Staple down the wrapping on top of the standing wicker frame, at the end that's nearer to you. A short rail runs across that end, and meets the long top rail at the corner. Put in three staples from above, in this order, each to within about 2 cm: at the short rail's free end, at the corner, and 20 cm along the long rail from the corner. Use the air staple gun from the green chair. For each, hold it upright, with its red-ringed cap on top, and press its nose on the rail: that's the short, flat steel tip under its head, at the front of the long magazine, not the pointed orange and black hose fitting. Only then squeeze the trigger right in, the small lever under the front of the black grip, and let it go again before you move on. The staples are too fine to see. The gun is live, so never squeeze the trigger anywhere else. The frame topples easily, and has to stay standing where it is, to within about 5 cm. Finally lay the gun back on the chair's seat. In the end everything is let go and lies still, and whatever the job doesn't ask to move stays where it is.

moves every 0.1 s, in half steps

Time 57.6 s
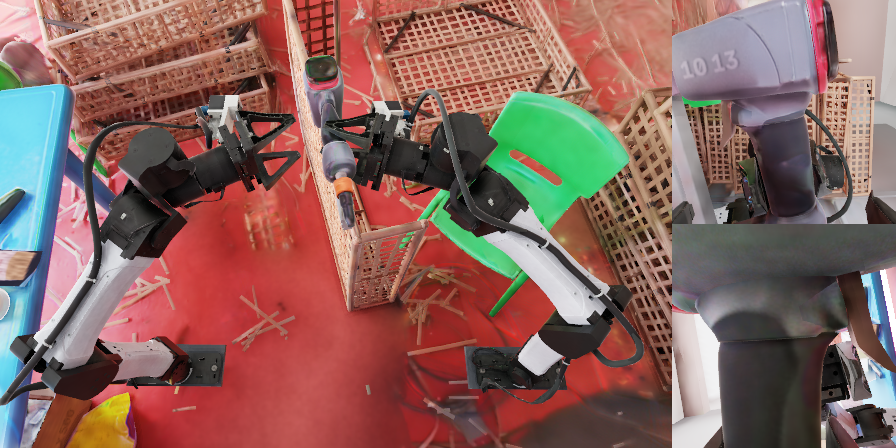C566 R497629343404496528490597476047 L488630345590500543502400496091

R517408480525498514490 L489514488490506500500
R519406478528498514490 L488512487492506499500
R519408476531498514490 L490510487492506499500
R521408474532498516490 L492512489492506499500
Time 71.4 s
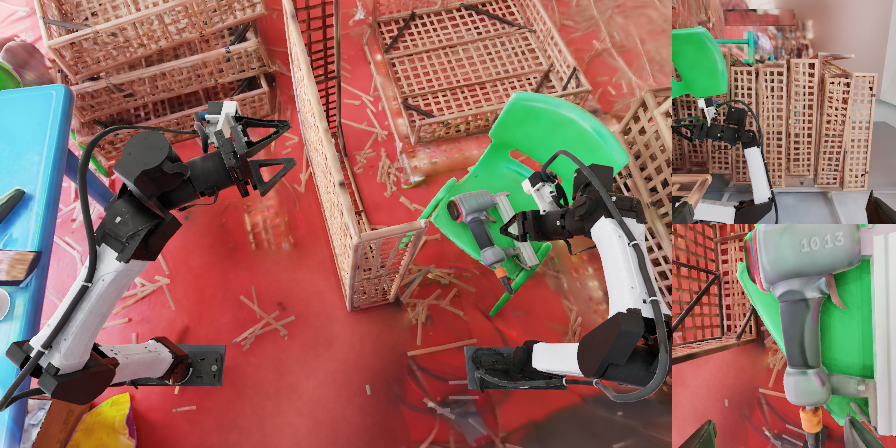C566 R602720342460588525591536520068 L486632343591501541501400500091

hold
hold
hold
hold
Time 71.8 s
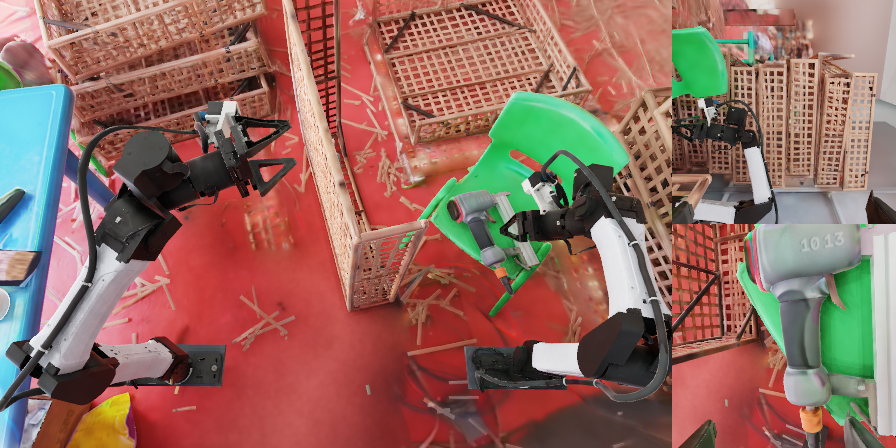C566 R602720342460588525591536520068 L486632343591501541501400500091

done
